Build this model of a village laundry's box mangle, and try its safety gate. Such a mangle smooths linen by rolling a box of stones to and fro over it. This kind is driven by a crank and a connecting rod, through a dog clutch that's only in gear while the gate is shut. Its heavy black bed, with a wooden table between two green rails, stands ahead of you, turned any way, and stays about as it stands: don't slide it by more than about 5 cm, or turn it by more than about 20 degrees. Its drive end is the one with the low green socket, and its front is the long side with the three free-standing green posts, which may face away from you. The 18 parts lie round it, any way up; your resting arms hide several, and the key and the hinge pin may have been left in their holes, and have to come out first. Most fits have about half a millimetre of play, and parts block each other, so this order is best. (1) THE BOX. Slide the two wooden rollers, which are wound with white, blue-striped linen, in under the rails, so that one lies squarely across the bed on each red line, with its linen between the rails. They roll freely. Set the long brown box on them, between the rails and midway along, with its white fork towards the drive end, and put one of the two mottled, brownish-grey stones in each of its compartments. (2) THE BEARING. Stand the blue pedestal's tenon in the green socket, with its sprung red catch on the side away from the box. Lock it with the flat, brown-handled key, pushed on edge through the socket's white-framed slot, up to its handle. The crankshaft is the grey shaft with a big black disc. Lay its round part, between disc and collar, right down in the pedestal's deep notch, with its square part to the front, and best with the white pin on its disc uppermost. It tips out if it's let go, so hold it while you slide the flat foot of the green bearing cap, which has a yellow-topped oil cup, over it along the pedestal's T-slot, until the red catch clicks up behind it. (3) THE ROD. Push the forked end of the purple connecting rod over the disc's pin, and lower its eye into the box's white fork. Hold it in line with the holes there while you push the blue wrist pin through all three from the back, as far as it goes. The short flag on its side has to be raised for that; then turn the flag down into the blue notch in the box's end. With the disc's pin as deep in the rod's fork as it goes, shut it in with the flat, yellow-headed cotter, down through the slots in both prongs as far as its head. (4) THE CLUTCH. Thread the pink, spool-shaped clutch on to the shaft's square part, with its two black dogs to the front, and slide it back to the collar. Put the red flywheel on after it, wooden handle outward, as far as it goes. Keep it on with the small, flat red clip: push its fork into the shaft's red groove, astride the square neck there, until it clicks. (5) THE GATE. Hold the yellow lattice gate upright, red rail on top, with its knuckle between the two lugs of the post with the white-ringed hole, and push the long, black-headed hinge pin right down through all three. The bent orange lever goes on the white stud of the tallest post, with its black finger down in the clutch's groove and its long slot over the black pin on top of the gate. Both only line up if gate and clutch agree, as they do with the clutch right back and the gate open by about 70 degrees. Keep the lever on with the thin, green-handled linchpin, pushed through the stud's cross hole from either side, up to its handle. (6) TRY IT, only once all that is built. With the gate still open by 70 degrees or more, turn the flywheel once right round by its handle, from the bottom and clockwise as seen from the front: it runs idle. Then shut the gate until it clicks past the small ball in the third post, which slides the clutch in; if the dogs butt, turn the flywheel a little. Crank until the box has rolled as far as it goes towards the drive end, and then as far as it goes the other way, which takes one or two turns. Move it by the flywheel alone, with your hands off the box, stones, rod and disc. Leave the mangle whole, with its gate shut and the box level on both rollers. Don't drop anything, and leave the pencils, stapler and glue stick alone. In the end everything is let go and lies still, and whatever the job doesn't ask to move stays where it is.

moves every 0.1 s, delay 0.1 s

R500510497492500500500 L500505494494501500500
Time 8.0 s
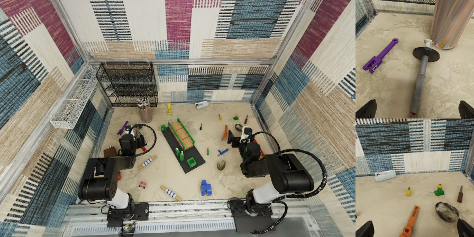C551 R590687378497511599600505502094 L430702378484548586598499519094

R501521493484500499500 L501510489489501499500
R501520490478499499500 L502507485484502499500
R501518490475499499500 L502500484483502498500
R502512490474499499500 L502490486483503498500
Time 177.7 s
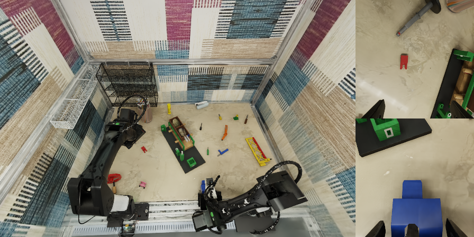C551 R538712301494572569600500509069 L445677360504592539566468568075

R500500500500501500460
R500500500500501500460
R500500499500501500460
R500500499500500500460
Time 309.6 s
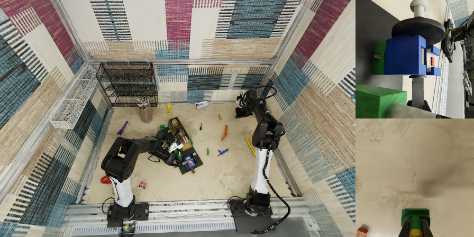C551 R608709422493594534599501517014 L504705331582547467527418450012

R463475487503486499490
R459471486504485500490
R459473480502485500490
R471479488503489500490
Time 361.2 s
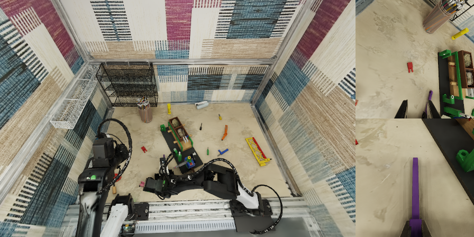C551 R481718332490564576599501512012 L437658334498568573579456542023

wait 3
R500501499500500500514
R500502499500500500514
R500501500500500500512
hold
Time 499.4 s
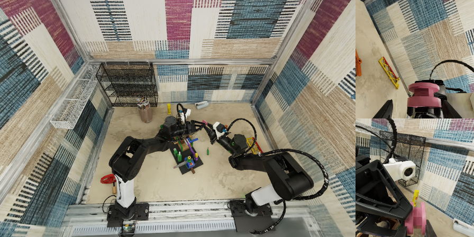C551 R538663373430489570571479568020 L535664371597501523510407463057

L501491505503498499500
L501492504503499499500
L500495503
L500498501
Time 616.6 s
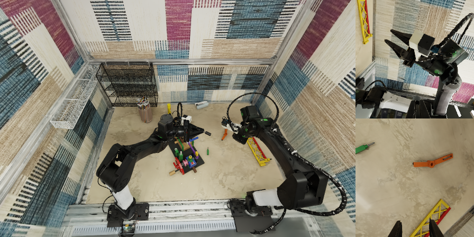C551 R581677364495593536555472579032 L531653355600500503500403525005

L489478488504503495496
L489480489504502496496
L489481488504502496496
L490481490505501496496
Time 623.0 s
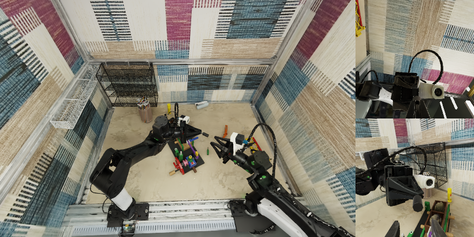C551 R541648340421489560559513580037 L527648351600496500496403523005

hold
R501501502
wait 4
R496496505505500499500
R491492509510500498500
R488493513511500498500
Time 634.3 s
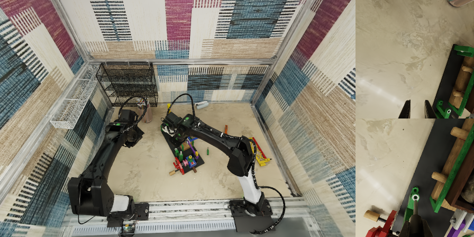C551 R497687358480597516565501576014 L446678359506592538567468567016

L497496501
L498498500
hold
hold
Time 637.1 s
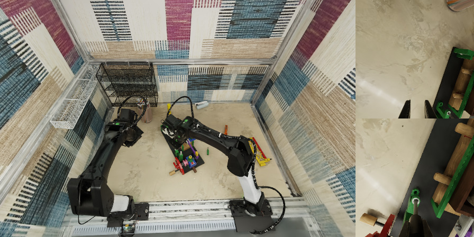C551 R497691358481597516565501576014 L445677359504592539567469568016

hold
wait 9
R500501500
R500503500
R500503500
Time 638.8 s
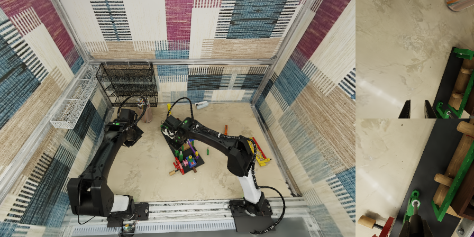C551 R497693358481597516565500576014 L445677359504592539567468568016

R500497500
R500497500
R500497500
R500497500
R500497500
R500497500
R500497500
R500497500
R498503501501500501490
R496508503502500502490
R496513503
R496517503
R497516504
R497514504
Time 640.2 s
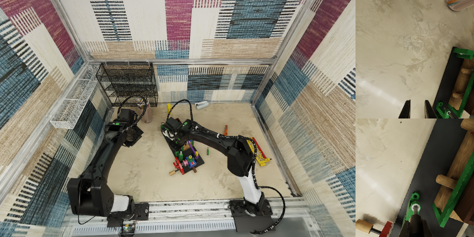C551 R497698358481597516565500576014 L445677359504592539567468568016

R498512505
R498508505
R499507504500501501490
R499508503
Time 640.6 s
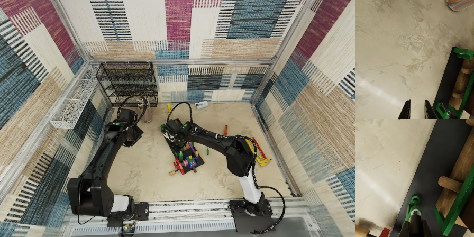C551 R497700358481597516565500576014 L445677359504592539567468568016

R500511502
R501513501499500500490
R501511502
R501508502
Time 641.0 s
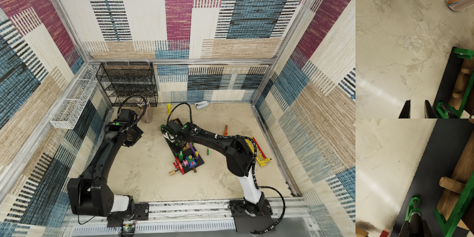C551 R497702358481597516565500576014 L445677359504592539567468568016

R501507502
R500508501
R500508501
R500507500
R500506500
R500505500
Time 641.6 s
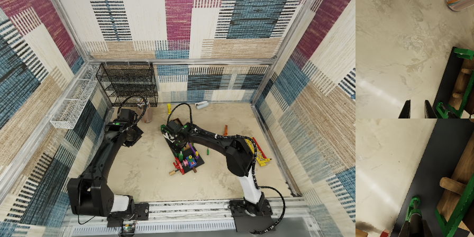C551 R497702358480597516565501576014 L445677359504592539567468568016

R500505500
R500505500
R500504500
R500504500
R500503500
R500503500
hold
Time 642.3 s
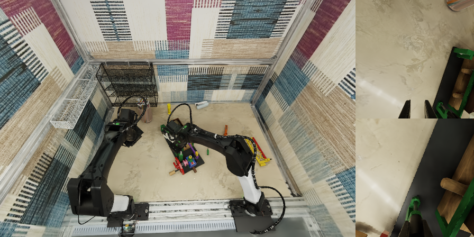C551 R497703358480597515565501576014 L445677359504592539567468568016

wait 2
R500501500500500500514
R500501500500500499514
R500501500500500500513
R502499500
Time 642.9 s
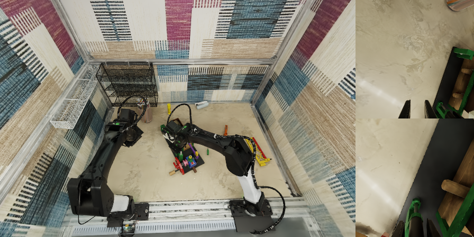C551 R497704358480597515565501576027 L445677359504592539567468568016

R502497500
R502496500
R506488495500500498500
R510479492498500497500
R508469492499500499500
R504458495501500501500
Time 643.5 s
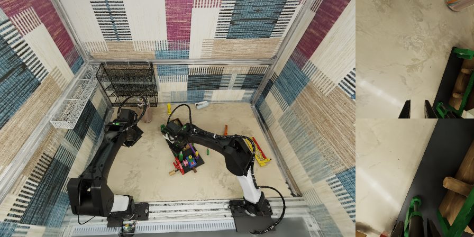C551 R498703357482598513565502576027 L445677359504592539567468568016

R502462497502500502500
R501469498503500503500
R502477498502500502500
R502483497
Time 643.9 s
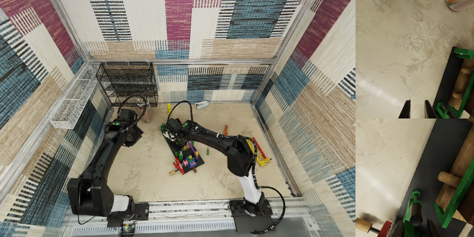C551 R498698357481597514565502576027 L445677359504592539567468568016

R502485497
R501484498
R500485499
R499487500
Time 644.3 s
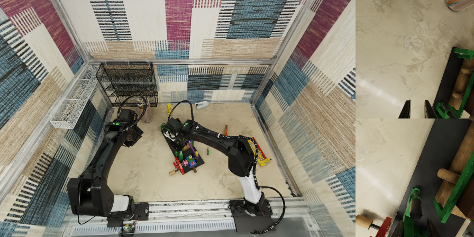C551 R499696356481597514565502576027 L445677359504592539567468568016

R498492500
R498498500
hold
R500502500
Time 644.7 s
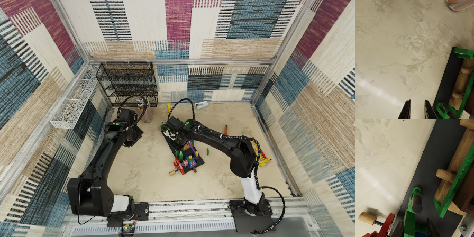C551 R499693356480597515564502577027 L445677359504592539567468568016

R500502501
R500502501
R500502501
R500502501
hold
R500502501
hold
R514500507500501498540
R527497513499502497540
R528497512499502497534
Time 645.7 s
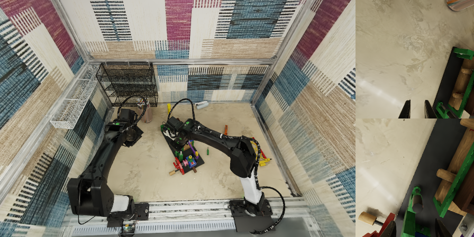C551 R500693357480597515564501577066 L445677359504592539567468568016

R537494513499503496513
R540492511499503496507
R544491510498503495500
R546491508498503495500
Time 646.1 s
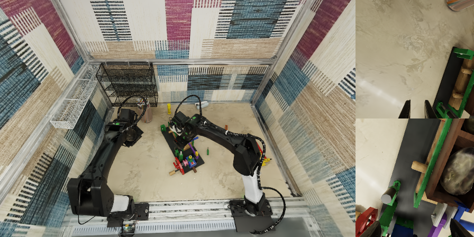C551 R510691363483597515569500573078 L445677359504592539567468568016

R549493508497504495500
R550494506497504495500
R549493504497504495500
R549493502497504495500
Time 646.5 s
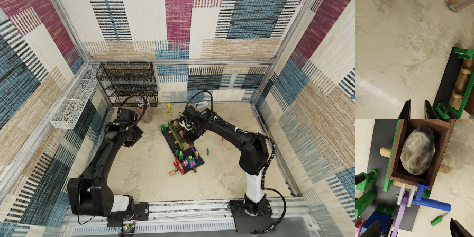C551 R524688368487598515573499568078 L445677359504592539567468568016

R548493500497503496500
R549494498496503496500
R550495496496503496500
R549495495496503495500
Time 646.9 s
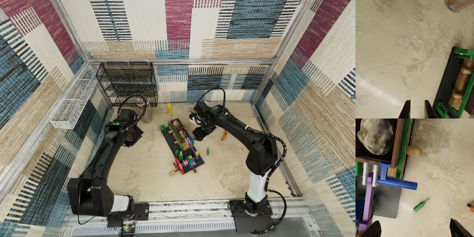C551 R539684370491598515578498563078 L445677359504592539567468568016

R549496492496504496500
R548496491496504496500
R548497489495504496500
R548498490495504496500
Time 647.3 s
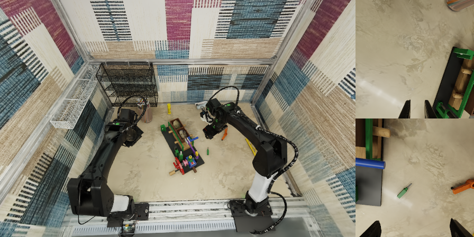C551 R552682371494599514581497558078 L445677359504592539567468568016

R548500490495504497500
R547502489495504497500
R547506490495504497500
R545509492495504498500
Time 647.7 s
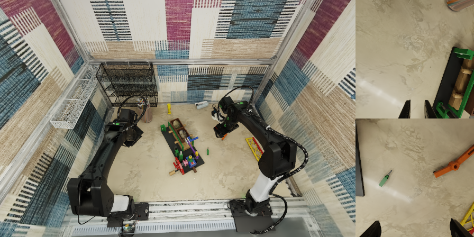C551 R568681370498599512586496551078 L445677359504592539567468568016

R544512493495504498500
R543515494496504498500
R541517495496504499500
R541518497497504499500
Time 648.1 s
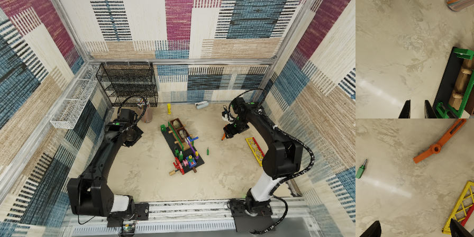C551 R581684370500600508589496545078 L445677359504592539567468568016

R541519498497504499500
R540522498497504500500
R539525496496504500500
R539528494495504500500
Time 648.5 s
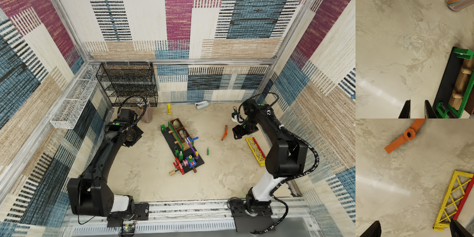C551 R597688370502600507593496537078 L445677359504592539567468568016

R538531492494504501500
R538533491493504501500
R537532488493505502500
R536532485494505502500
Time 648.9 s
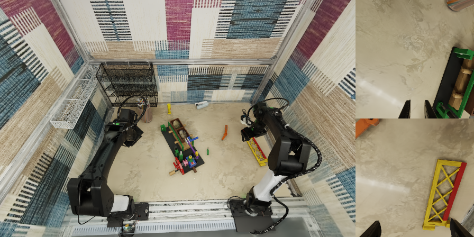C551 R610694368503600503595496530078 L445677359504592539567468568016

R533530483494504502500
R522525486495502502500
R517523488495501503500
R514521487495501503500
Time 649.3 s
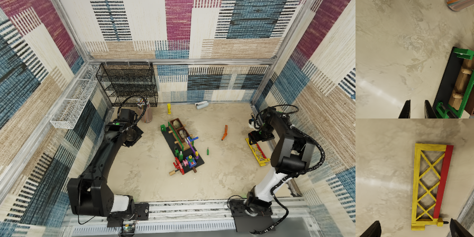C551 R620699365503600501597497524078 L445677359504592539567468568016

R513522485494502503500
R512521484494503503500
R509519485495502503500
R504517488495501503500
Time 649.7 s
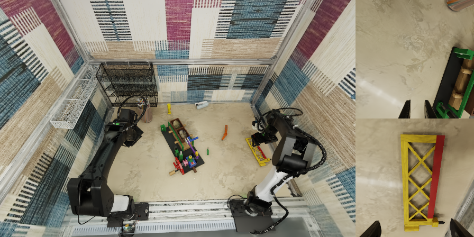C551 R625702363502600499598498521078 L445677359504592539567468568016

R503516488495500503500
R502516488495501503500
R503516486495501504500
R504517485494502504500
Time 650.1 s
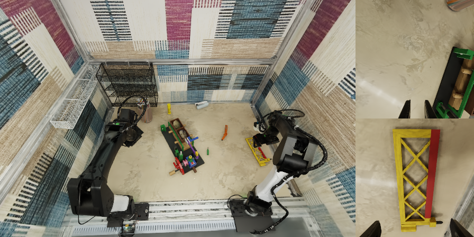C551 R627703361502600499598498519078 L445677359504592539567468568016

R503516485494502504500
R499515487494501504500
R497514489495500504500
R496513490495499503500
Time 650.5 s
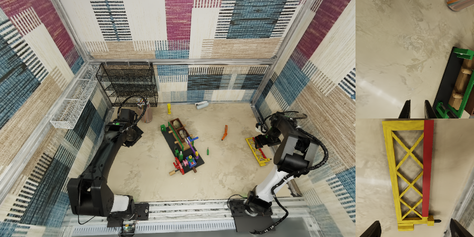C551 R629704360502600498598499517078 L445677359504592539567468568016

R496513490495499503500
R496513490495500503500
R496513490495500504500
R496511491496500503500
R498506495
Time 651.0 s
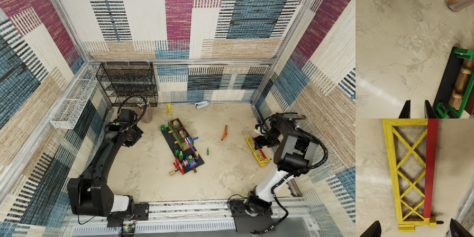C551 R628707359500600495598501517078 L445677359504592539567468568016

R498501498
hold
hold
R501507503502500500500
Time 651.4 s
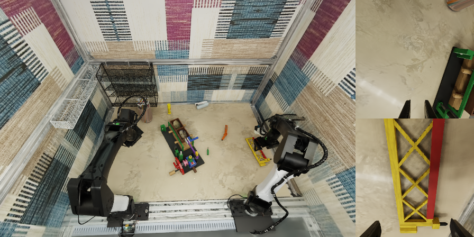C551 R628707358499600494598502518078 L445677359504592539567468568016

R503515505503499499500
R503522503
R502523502
R502516503
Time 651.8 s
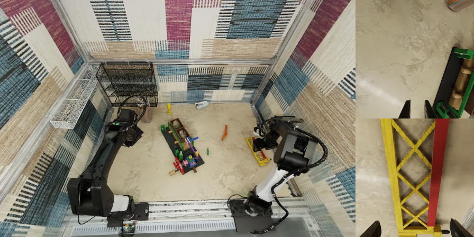C551 R628713358499600495598502518078 L445677359504592539567468568016

R502513504
R502511504
R501512502
R501510501
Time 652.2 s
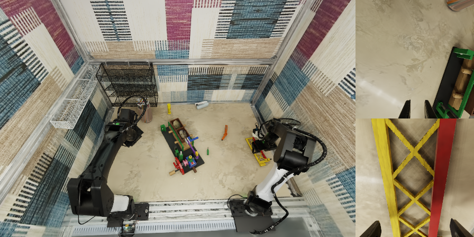C551 R628716358500600496598501518078 L445677359504592539567468568016

R501509500499500500500
R500508499
R499509498
R499507498499500500500
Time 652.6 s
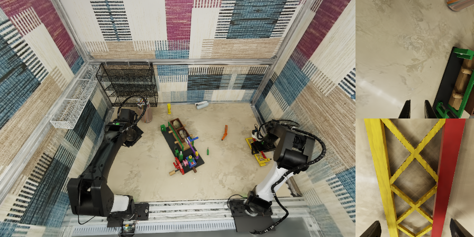C551 R628719357499600495598502518078 L445677359504592539567468568016

R500505499
R500503500
hold
hold
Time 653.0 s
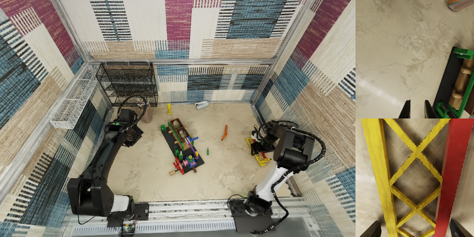C551 R628720357499600495598502518078 L445677359504592539567468568016

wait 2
R500501499499500500460
R500501499499500500460
R500500500500500500460
R500500500500500500460
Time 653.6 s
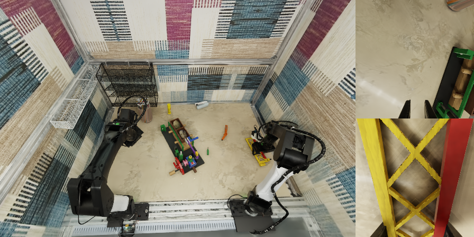C551 R628720357499600495598502518061 L445677359504592539567468568016

R500500500500500500460
hold
R499494497499500500490
R498487495497500501490
R498481495
R498475495
